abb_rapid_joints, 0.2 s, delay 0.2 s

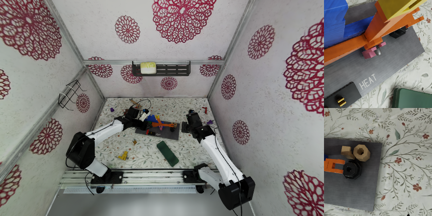R joints 17 61 57 -50 5 21, 276 -233 207, 60 8 -79, -4 -99 -13, 46. L joints -29 92 65 -23 29 -7, 317 29 144, 22 -68 -70, -60 -65 45, 27. Camera -118 -61 887, 64 -1 -77, -1 -100 0
T_ROB_R: MoveAbsJ [16.9,60.7,57.4,-50.2,4.7,20.9], vmax, fine, tool0;
T_ROB_R: g_MoveTo 45.7;
T_ROB_L: MoveAbsJ [-29.1,92.5,64.8,-23.2,28.7,-7.2], vmax, fine, tool0;
T_ROB_L: g_MoveTo 27.4;

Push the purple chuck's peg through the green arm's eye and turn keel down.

T_ROB_R: MoveAbsJ [9.9,68.3,72.8,-66.7,12.9,34.7], vmax, fine, tool0;
T_ROB_R: g_MoveTo 54.0;
T_ROB_L: g_MoveTo 26.9;
